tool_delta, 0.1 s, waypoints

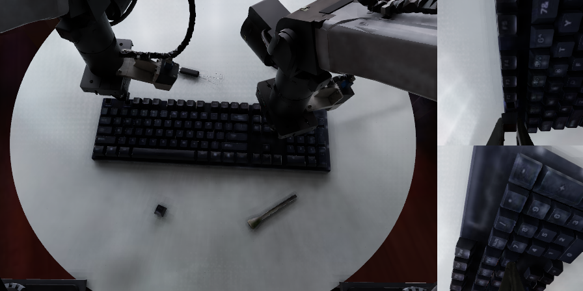R 107 508 241, 0 100 -1, 31 -1 -95, 0. L -180 495 307, -1 100 -1, -8 -1 -100, 15. Camera 549, 0 93 38, 100 0 0

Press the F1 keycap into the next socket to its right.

R499498526499500501500 L500500506499500499485
